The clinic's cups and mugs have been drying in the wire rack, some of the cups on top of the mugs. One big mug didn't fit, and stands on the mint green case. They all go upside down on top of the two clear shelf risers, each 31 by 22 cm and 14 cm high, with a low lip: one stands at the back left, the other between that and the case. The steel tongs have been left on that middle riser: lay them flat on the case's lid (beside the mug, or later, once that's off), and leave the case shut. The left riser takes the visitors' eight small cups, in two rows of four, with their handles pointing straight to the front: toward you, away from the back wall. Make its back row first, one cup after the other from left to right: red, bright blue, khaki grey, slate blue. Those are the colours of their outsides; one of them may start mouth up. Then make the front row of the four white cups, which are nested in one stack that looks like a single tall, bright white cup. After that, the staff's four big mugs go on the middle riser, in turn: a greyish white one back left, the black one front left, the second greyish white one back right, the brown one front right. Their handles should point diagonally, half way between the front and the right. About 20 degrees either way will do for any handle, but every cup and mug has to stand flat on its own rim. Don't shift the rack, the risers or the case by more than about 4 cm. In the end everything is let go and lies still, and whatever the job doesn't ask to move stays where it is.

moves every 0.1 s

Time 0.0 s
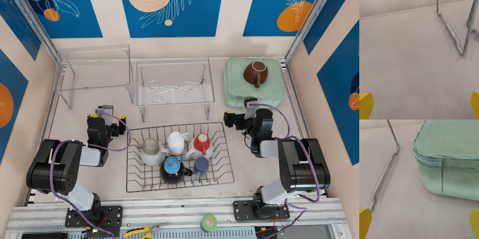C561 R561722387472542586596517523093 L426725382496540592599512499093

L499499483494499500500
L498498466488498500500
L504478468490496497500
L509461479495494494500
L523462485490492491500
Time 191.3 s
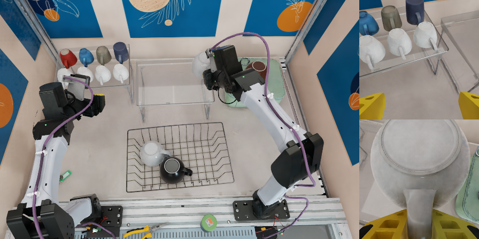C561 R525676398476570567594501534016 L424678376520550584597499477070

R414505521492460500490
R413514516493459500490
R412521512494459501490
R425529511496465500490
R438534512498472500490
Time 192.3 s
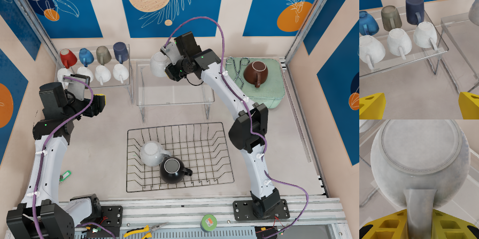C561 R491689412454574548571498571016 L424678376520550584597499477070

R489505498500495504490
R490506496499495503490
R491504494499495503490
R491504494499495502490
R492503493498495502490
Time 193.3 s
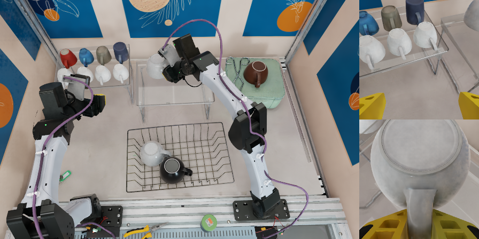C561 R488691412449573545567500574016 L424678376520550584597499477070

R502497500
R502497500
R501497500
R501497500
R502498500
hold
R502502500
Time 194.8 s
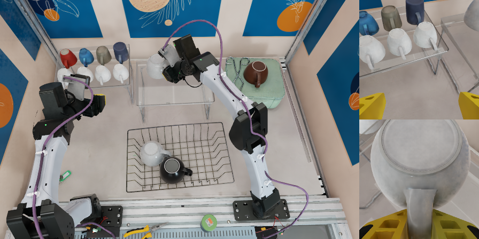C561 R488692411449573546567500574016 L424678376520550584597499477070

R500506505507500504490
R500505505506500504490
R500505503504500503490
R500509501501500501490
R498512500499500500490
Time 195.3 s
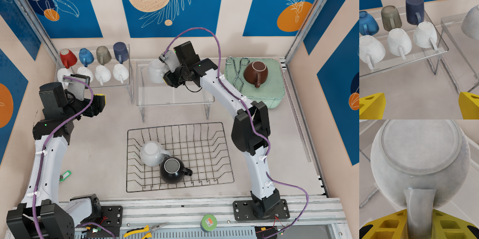C561 R489698411449573546567500574016 L424678376520550584597499477070

R498510500
R499509500
R500509501
R500509501
R499509500
R499509500
R499509500
R500506501
R499502501
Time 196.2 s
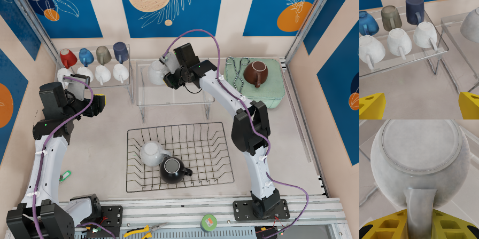C561 R489700411449573546567500574016 L424678376520550584597499477070

hold
hold
hold
hold
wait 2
R504514496495501497528
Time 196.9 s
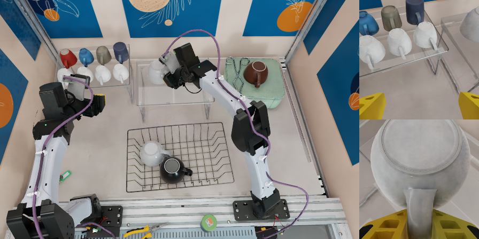C561 R488700412449572546567500574018 L424678376520550584597499477070

R508526492492501494528
R508525490492501494523
R509525489491501494500
R514505485492501494500
R520483483493501495500
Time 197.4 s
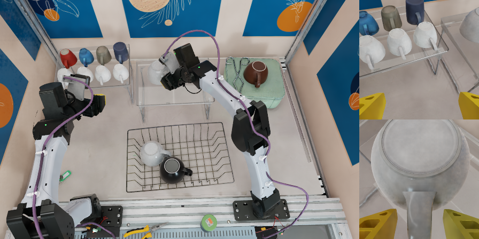C561 R489700411449573546567500574043 L424678376520550584597499477070

R524474477493500495500
R527466475493500495500
R524478466491499493500
R520497458488497491500
R515519444484496484500
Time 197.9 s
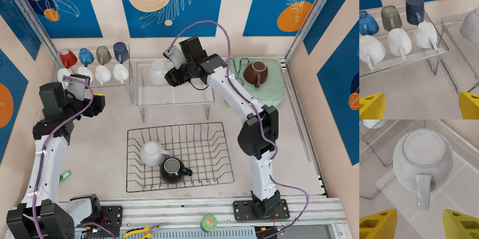C561 R493687405449573545567501574043 L424678376520550584597499477070

R513534433481495478500
R510543416477492472500
R511544405476489468500
R520540399477488466495
R529536398478487464495
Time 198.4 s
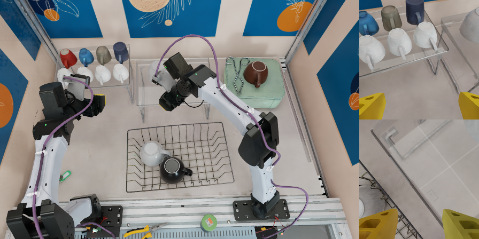C561 R489695377460589523555503583040 L424678376520550584597499477070

R540530399480486462494
R546526402482485461500
R556524404483484459494
R562521407484483457500
R567520414487482457495
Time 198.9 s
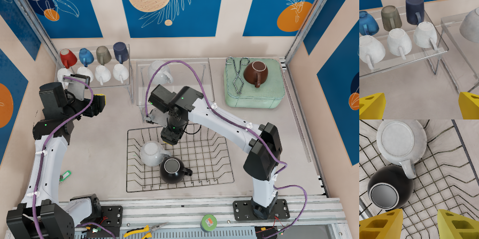C561 R494702343486599504537502593032 L424678376520550584597499477070

R569519421489481458500
R555523441493484467500
R538525460497487477500
R527528478499492486500
R520530489499496491500
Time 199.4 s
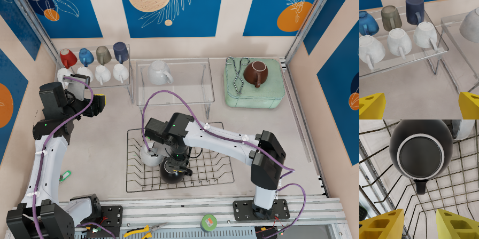C561 R502712324504600497521502598030 L424678376520550584597499477070

R518520495500498492500
R517511496500498491500
R520504495499498490500
R524503493498498488500
R526503492498498487500
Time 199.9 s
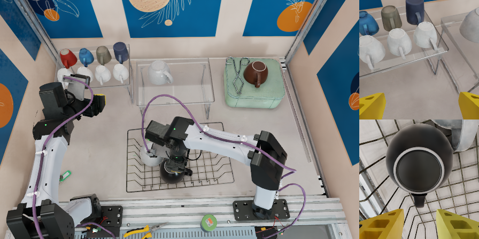C561 R500715325500600499521501598030 L424678376520550584597499477070

R528503492498498486500
R527502492497498487500
R525501492497498488500
R522500492497499489500
R519500493498499491500
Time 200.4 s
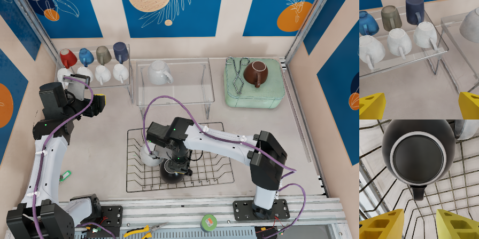C561 R503715325506600499520500598030 L424678376520550584597499477070

R514500494498499493500
R510500495498500495500
R506500497498500497500
R502500499
hold
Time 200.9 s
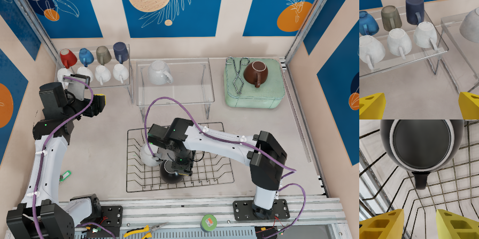C561 R507715323512599497519500598030 L424678376520550584597499477070

hold
R498500501
R498500501
R498500501
R498500501
R498500501
R498500501
R498500501
R498500501
R498500500
R494501511501493502507
R491502521502486503507
R494514522502482502516
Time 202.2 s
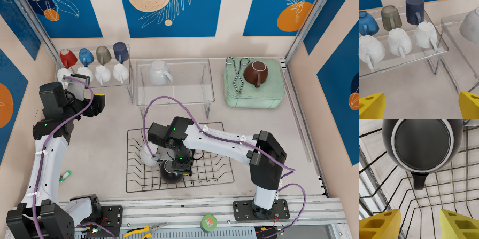C561 R506715325511599498512501599039 L424678376520550584597499477070

R500526519502481501512
R502530512502483499513
R504530507502485498508
R502526506502489499505
R502525506502491500500
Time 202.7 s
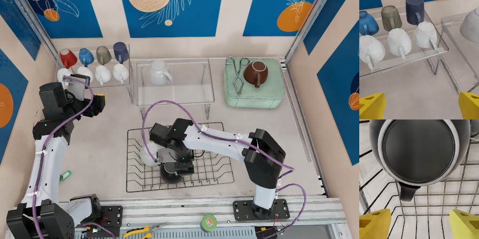C561 R507722327511599500493501600055 L424678376520550584597499477070

R503526505502495499500
R503526506502498499500
R502524505
R502523504502500500500
R504521502
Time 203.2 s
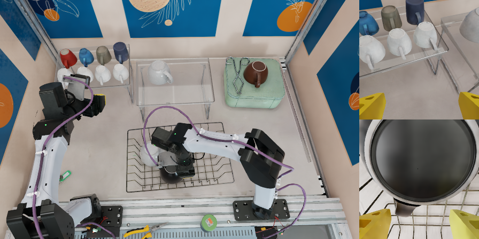C561 R507728327510599500490501600055 L424678376520550584597499477070

R506519501501500499500
R505514501
R503510502
R502509503
R503509503
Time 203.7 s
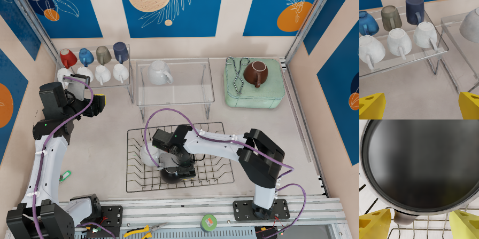C561 R508730327510599500490501599055 L424678376520550584597499477070

R503509502
R503508502
R503507502
R502505502
R502504502
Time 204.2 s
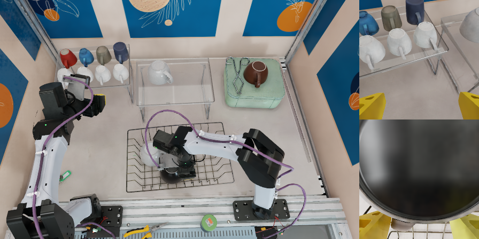C561 R508732327511599501490500599055 L424678376520550584597499477070

R502502502
hold
hold
hold
hold
R500500500500500500460
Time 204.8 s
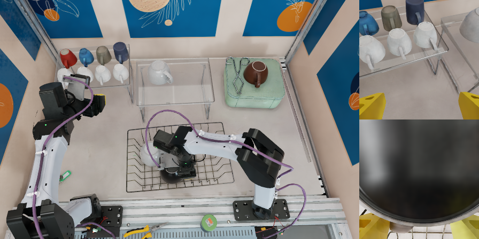C561 R509732327511599501490500600046 L424678376520550584597499477070

R500500500500500500460
R500500500500500500463
R500500498500500500480
R500500498500501500481
R500500498500501500481
R500495498
R501490498
R502471498
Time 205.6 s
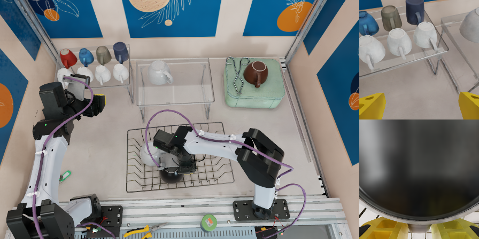C561 R509732328511599501490500599019 L424678376520550584597499477070

R504453497501501501490
R515437501501503502490
R522427507503505505490
R540425514503511507490
R555429519503516507490
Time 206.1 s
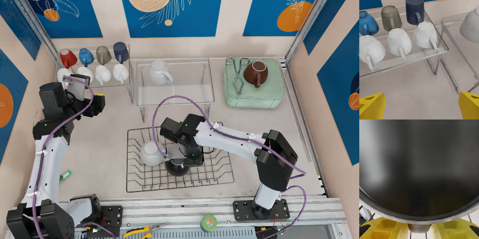C561 R517716331511599501499499600019 L424678376520550584597499477070

R568442520503521505490
R573453519503523504490
R574465521504526504490
R576475523504528503490
R576491528505530503490
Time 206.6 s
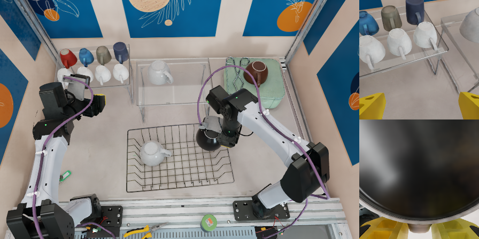C561 R548704344508600501539496592019 L424678376520550584597499477070

R573502534507530503490
R567520533506527502490
R560533535506524502490
R543545529504517501490
R531553524503512501490
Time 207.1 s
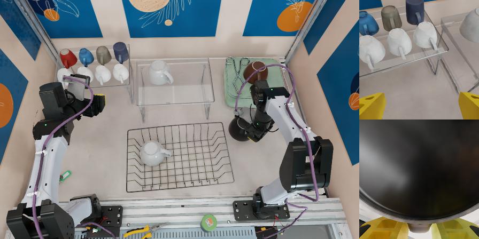C561 R576718352509599493572498569019 L424678376520550584597499477070

R512545517504504501490
R501535514506500501490
R497523513506498501490
R497517510505499501490
R498508507503499501490
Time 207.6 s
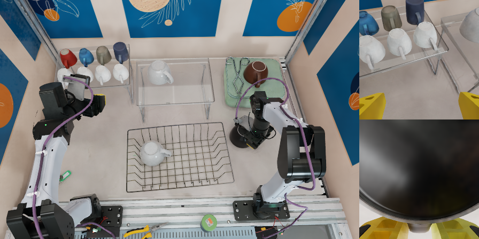C561 R578733352509599491574500568019 L424678376520550584597499477070

R498501502501500501490
R498498501
R498498501
R498498501
R498498501
R498498501
R498498501
R498498501
R498498501
R499498501
R499498501
hold
R499498501
hold
R499498501
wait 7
R500499501501500501538
R500499501501500501538
R500499501501500501529
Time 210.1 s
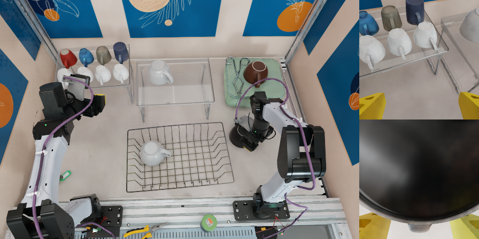C561 R578733353509599491574499568055 L424678376520550584597499477070

hold
hold
hold
R493497512514500513500
R486496524528500525500
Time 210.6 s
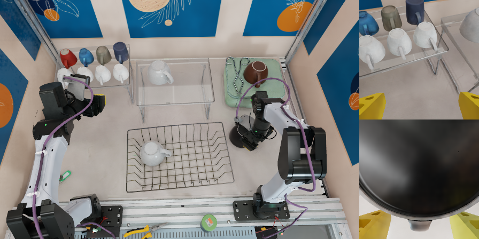C561 R577732354503600497574500567055 L424678376520550584597499477070

R488498524538500531500
R491503520541498531500
R496513505530500522500
R500518493519502514500
R498513497511500508500
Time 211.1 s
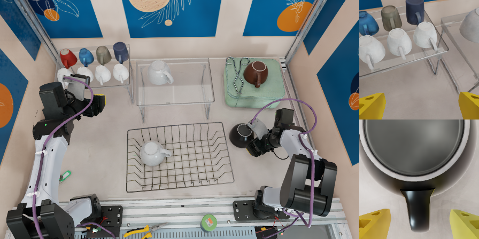C561 R578735352476593529579501561055 L424678376520550584597499477070

R497508502508499504500
R496504507506498502500
R497505505505498502500
R497506502503499501500
R497506501
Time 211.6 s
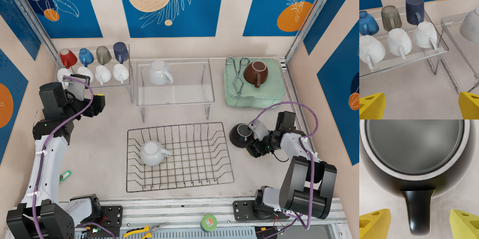C561 R577735353474591533579500562055 L424678376520550584597499477070

R498505501
R499502502
R499501502
hold
R499502499
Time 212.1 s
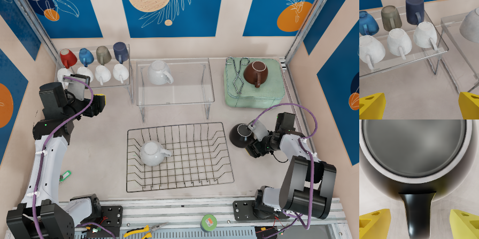C561 R577736353473590535578499562055 L424678376520550584597499477070

R499501499
R500501499
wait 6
R500501499499500501460
R500501499499500501460
R499501499499500501463
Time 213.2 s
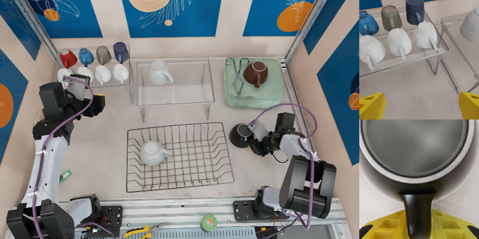C561 R577736353473590535578499562016 L424678376520550584597499477070

R499500499500500500483
R499500499500500500485
R500500499500500500485
R500500499500500500485
R499495502501499501490
R497491505503499502490
R497479506504498502490
R497468508505498502490
R498458508505498502490
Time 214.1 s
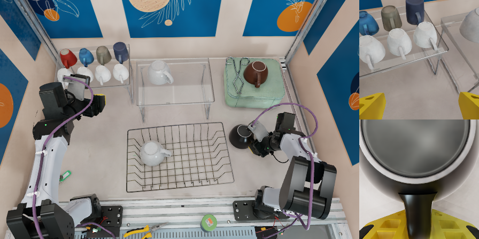C561 R576735352472591532578502562015 L424678376520550584597499477070

R499451511507499501490
R500453516510499501490
R499459517511498501490
R499472514509499501490
R499481512507499501490
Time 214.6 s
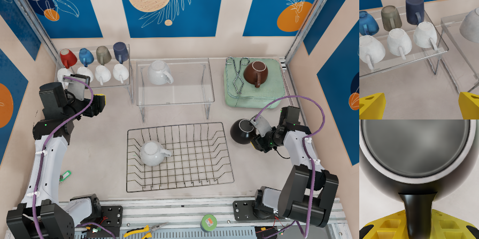C561 R576726353471590533578502562015 L424678376520550584597499477070

R500482512507499500490
R501482513508499500490
R501481514508499500490
R501481514509499500490
R501481515509499500490
R501481515509499499490
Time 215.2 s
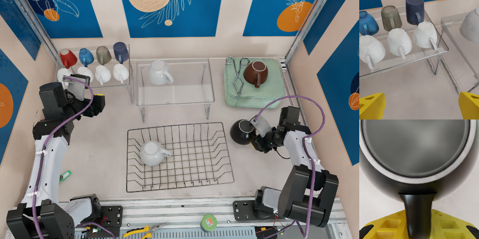C561 R576726353471590533578502563015 L424678376520550584597499477070

R501482514508499499490
R501485512507499500490
R497475506501501500490
R493465502495503500490
R487449511493503499490
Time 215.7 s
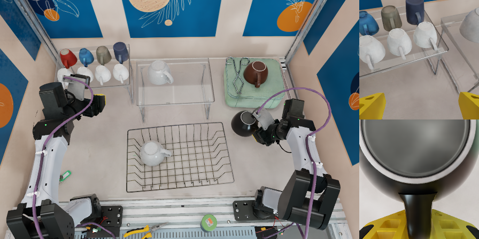C561 R575714358471587539578498563015 L424678376520550584597499477070

R482442519491503498490
R475445527491503497490
R472453532490503496490
R464463534490503496490
R459466537492504495490
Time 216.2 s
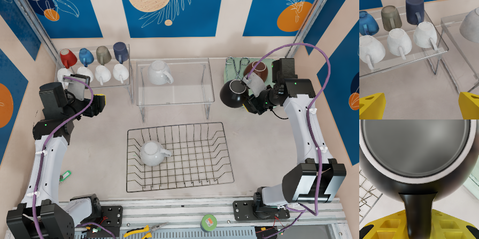C561 R560685374467586539573497568015 L424678376520550584597499477070

R450474537494504495490
R444480537495504494490
R437490533496504494490
R433497532497505494490
R430507525498505495490
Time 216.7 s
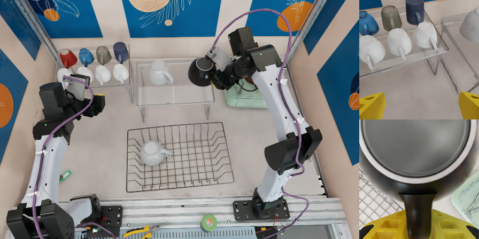C561 R529672387464585537568497573015 L424678376520550584597499477070

R427513521499505495490
R427523515499506494490
R426529512499506494490
R432538506498505494490
R437544501497503494490
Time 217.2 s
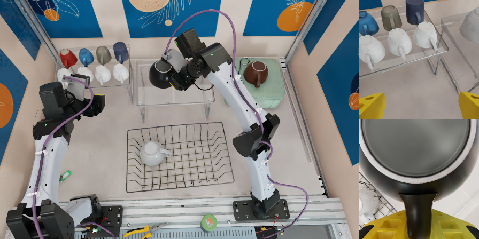C561 R495677387460586532563500578015 L424678376520550584597499477070

R454549498495501493490
R466550498494500493490
R484538503497502493490
R494524507500503494490
R499515510502504496490
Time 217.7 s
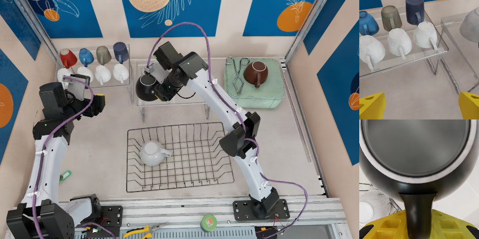C561 R484688383462589524559504581015 L424678376520550584597499477070

R500514509502504496490
R499514509502504496490
R499514509502504496490
R500513509502504496490
R499513509502503496490
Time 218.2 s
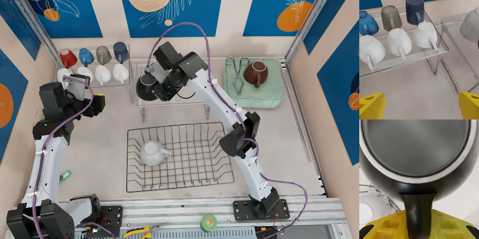C561 R484689384463590525561503579015 L424678376520550584597499477070

R499512507502502497490
R499509504
R499503502
R499495501
R499493501
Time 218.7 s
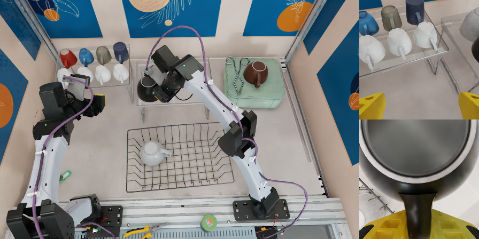C561 R484693385467591526562501578015 L424678376520550584597499477070

R500493500
R500494499
R500494499
R500494499
R500494499
R501494499
R500494499
R500495499
R500495499
R501495499
R500495499
R500495499
R500490504503499503490
R500485509507499506490
R501492509507499506490
R503500508505499504490
